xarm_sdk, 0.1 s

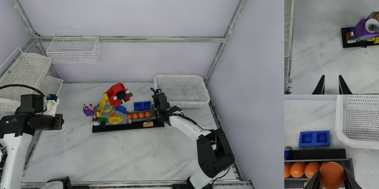R 416 -149 138, 69 6 -73, 8 -100 -1, 39. L 249 324 267, 52 -1 -85, 0 -100 1, 21. Camera -120 -41 891, 65 -2 -76, -2 -100 1
right.set_servo_cartesian([415.5, -148.6, 137.9, -179.2, -43.5, 4.1])
right.set_gripper_position(352)
left.set_servo_cartesian([249.0, 323.8, 267.3, 179.6, -31.3, 0.2])
left.set_gripper_position(194)

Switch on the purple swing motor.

right.set_servo_cartesian([415.9, -148.3, 133.6, -179.5, -42.8, 4.4])
right.set_gripper_position(324)
left.set_servo_cartesian([249.0, 323.8, 267.2, 179.6, -31.3, 0.1])
left.set_gripper_position(190)
